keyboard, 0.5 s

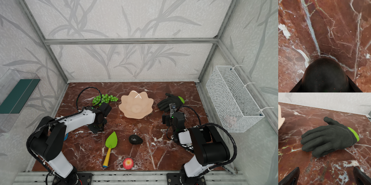R 212 822 504, 1 45 89, 99 -13 6, 94. L -280 846 423, -29 93 24, 59 -3 81, 56. Camera 886, -1 76 64, 100 1 0

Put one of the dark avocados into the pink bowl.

L> d51 r44 w30 i3 e4 l6 x19
